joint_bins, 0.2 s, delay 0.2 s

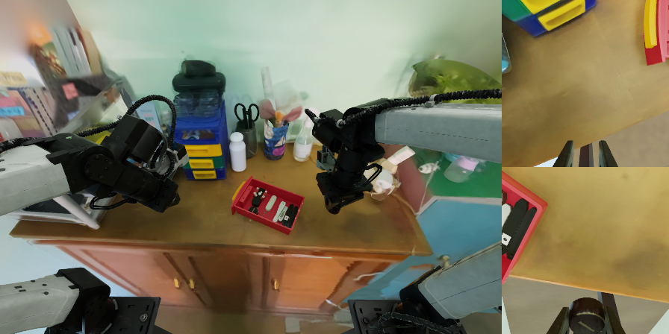R joints 26 89 63 -66 0 15, 228 -199 102, -2 -2 -100, 19 -98 1, 28. L joints -26 63 45 -47 0 1, 226 198 125, 37 -19 -91, -46 -89 0, 21. Camera -79 -4 555, 69 2 -72, 1 -100 -1

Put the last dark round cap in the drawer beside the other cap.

147 159 164 125 128 181 63 128 128 128 128 128 128 58
